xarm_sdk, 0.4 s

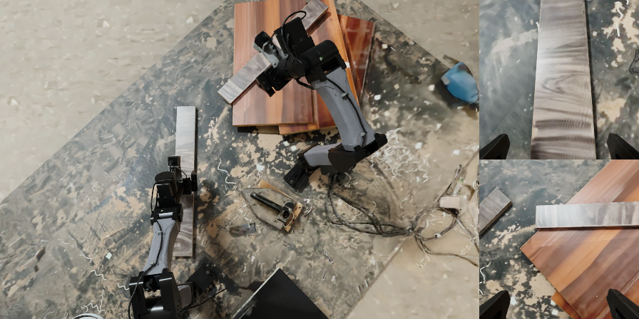R 279 -363 312, 47 0 -88, -2 -100 -1, 92. L 321 45 63, 46 -46 -76, -71 -70 -1, 92. Camera 61 -2 1062, 14 -14 -98, -72 -69 0
right.set_servo_cartesian([279.0, -362.6, 312.0, -179.5, -27.8, -1.5])
right.set_gripper_position(850)
left.set_servo_cartesian([321.3, 45.3, 63.2, -179.5, -40.8, -45.6])
left.set_gripper_position(850)

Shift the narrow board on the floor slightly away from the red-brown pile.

left.set_servo_cartesian([311.4, 48.5, 22.4, -180.4, -34.5, -45.3])
